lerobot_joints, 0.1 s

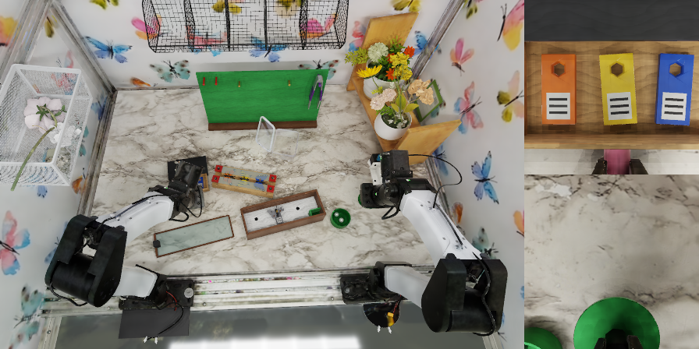R joints -5 69 40 -42 0 0, 249 -311 68, 33 -1 -95, -2 -100 0, 16. L joints -22 85 36 -20 -12 -28, 283 235 19, 42 7 -90, 15 -99 -1, 15. Camera -91 16 901, 45 -1 -89, -3 -100 0
{"right_j1.pos": -4.7, "right_j2.pos": 69.1, "right_j3.pos": 40.5, "right_j4.pos": -41.9, "right_j5.pos": 0.4, "right_j6.pos": -0.4, "right_grip.pos": 17, "left_j1.pos": -22.2, "left_j2.pos": 84.6, "left_j3.pos": 36.2, "left_j4.pos": -20.1, "left_j5.pos": -12.1, "left_j6.pos": -28.0, "left_grip.pos": 16}

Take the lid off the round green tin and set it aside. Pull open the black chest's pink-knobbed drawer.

{"right_j1.pos": -8.3, "right_j2.pos": 72.9, "right_j3.pos": 39.2, "right_j4.pos": -35.5, "right_j5.pos": 0.5, "right_j6.pos": 0.1, "right_grip.pos": 1, "left_j1.pos": -22.0, "left_j2.pos": 83.8, "left_j3.pos": 36.2, "left_j4.pos": -21.3, "left_j5.pos": -11.6, "left_j6.pos": -28.0, "left_grip.pos": 11}
